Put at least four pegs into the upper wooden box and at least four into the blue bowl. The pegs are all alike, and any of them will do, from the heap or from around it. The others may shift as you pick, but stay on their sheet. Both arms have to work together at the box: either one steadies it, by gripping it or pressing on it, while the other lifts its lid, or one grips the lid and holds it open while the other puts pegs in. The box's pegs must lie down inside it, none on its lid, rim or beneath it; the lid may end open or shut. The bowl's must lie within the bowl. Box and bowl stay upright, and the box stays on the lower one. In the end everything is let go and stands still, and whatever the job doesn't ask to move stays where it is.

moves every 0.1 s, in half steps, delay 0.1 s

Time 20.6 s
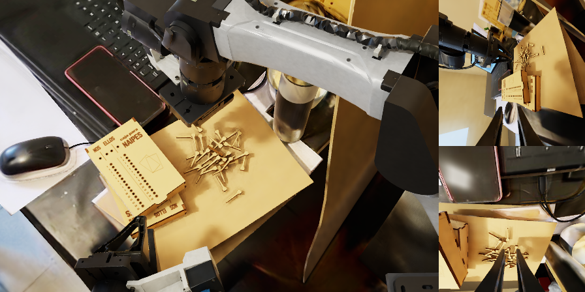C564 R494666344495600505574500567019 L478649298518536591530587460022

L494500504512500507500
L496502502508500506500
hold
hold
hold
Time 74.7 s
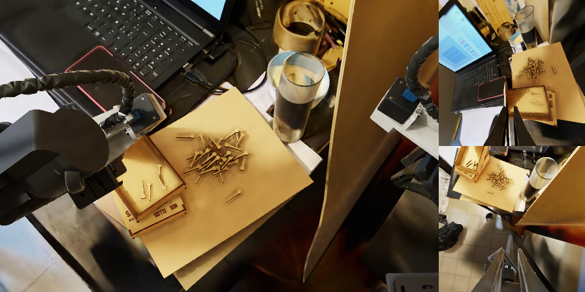C564 R553636309460588527557501582024 L473638322540564566551544426012

R496490504 L502528492556488539500
R498494504 L502528492556488539500
R498498502 L502528492556490537500
L502526492556490537500
L504522492556492533500
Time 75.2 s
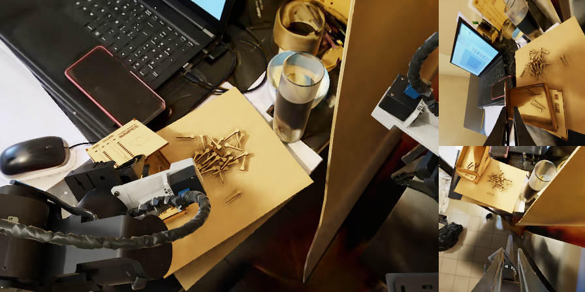C564 R553634309460587528557501582024 L477646316526550582537574443012

L504522490554492531500
L507526488543492522500
L509532486533494514500
L507534488520494505500
L503534488512494499500
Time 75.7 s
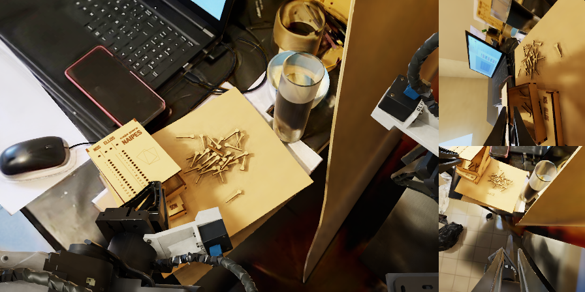C564 R552634309459587528557501582024 L480656312519535592523589461012

L513514479508494496504
L524498467506494496500
L521470475492490496506
L505456488480486499500
L492446504466484502505
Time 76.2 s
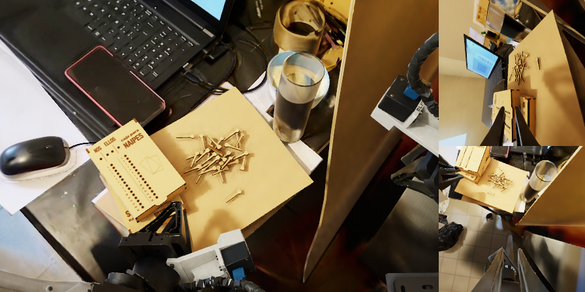C564 R552634309459587527557501582024 L488657306520536591530586459017

L485450513458482506500
L485464517452482506505
L485476515450482506500
L486498511448484506500
L488514507446484507500
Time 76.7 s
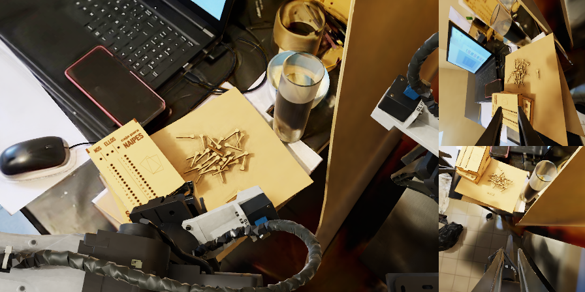C564 R552634309459587527557501582024 L493647307517556581540571442023

L492534504446486509500
L496548504444486509500
L500556504444486509500
L502554504444484507500
L504552502444484505500
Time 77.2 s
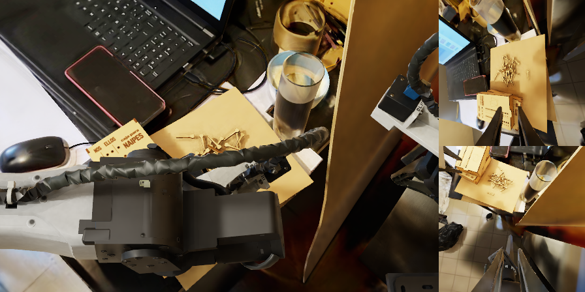C564 R552634309459587527557501582024 L496648310514581557550544426023

L506552500442484503500
L504552498442486503500
L506552496440486503500
L504554494448488504500
L502554492456490504500
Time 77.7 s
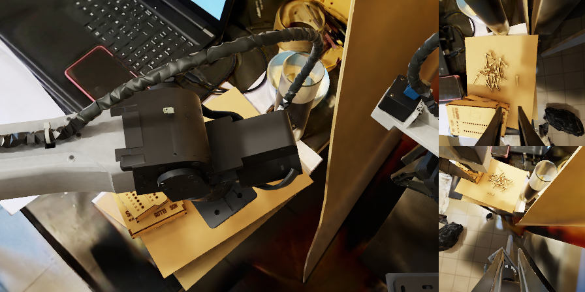C564 R552634309459587527557501582024 L502655313515594529559515421023

L498552490464492508500
L496540490472494507500
L496536492482496507494
L490534494488496509494
L490534498494496508500
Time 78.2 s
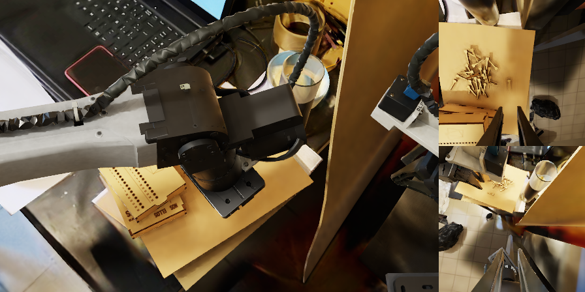C564 R552634309459587527557501582024 L504660313516598513562500421020

L488538501494496510500
L486544503497496512500
L486548503497496514500
L482544503497496514500
L480538503497496514500
